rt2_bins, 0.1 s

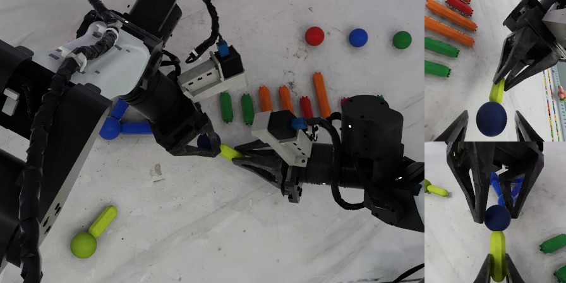R 239 -67 48, 30 80 -52, 93 -35 -1, 16. L 261 -12 63, -29 -75 -59, -85 -9 53, 53. Camera 3 201 728, 34 -30 -89, -11 -95 27

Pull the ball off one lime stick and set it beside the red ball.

0 128 128 128 128 128 129 255 128 128 128 128 128 128 221
